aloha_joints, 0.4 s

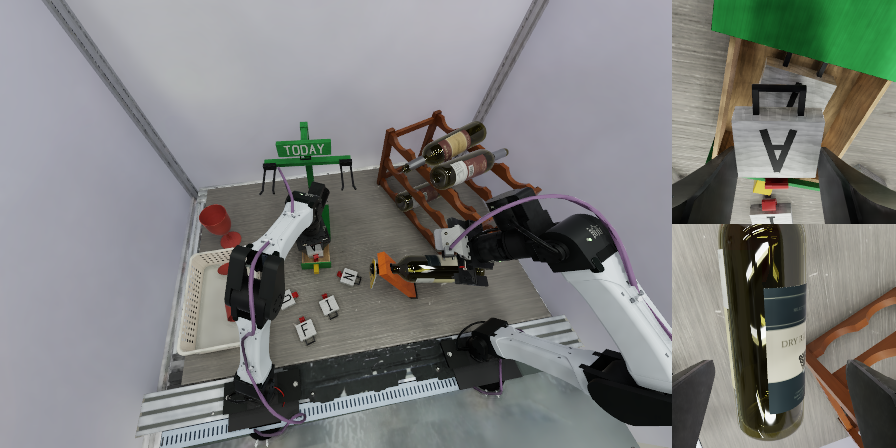R joints 20 61 80 -80 -19 -59, 186 -210 263, 32 47 -82, 95 -18 26, 87. L joints -27 121 101 -61 -8 -35, 374 121 67, 20 6 -98, 16 -99 -2, 49. Camera -27 107 824, 53 -8 -84, -17 -99 -1
[-0.474, 2.118, 1.762, -1.056, -0.145, -0.617, 0.56, 0.347, 1.060, 1.397, -1.394, -0.332, -1.024, 0.99]

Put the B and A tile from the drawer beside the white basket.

[-0.436, 2.054, 1.709, -1.118, -0.225, -1.003, 0.48, 0.347, 1.060, 1.397, -1.394, -0.332, -1.024, 1.00]
